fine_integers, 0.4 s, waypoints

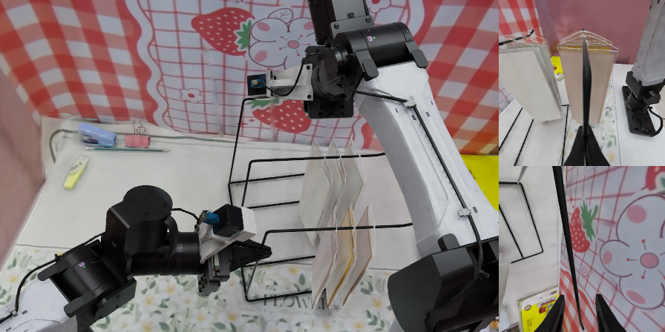R 408 -104 289, 56 10 -82, 82 9 57, 35. L 155 -32 221, 20 -94 -29, -98 -19 -4, 3. Camera -87 -29 803, 56 4 -83, 7 -100 0
40772,-10431,28945,17805,20114,6644,3511,15470,-3151,22124,15800,-13348,12041,344

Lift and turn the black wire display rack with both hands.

40708,-10949,26986,17937,20272,5539,3610,15483,-3195,21532,15876,-13326,11701,0
